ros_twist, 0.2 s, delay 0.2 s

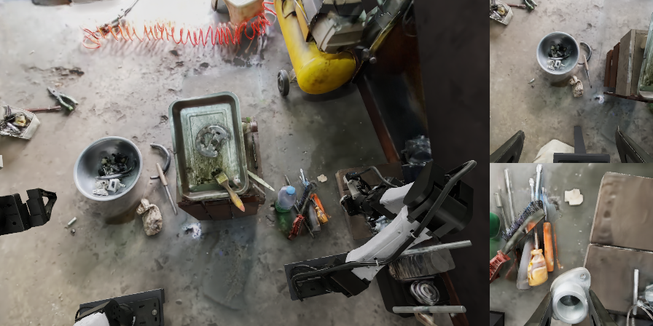R 219 -480 164, 28 8 -96, 12 -99 -4, 33. L 275 338 643, 48 1 -88, 0 -100 -1, 92. Camera 109 -66 1156, 31 -6 -95, -18 -98 0

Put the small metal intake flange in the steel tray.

right_twist: {linear: {x: 0.080, y: 0.160, z: 0.160}, angular: {x: -0.02, y: -0.04, z: 0.10}}
right_gripper: {position: 0.000}
left_twist: {linear: {x: 0.000, y: 0.000, z: 0.000}, angular: {x: 0.00, y: 0.00, z: 0.00}}
left_gripper: {position: 0.092}
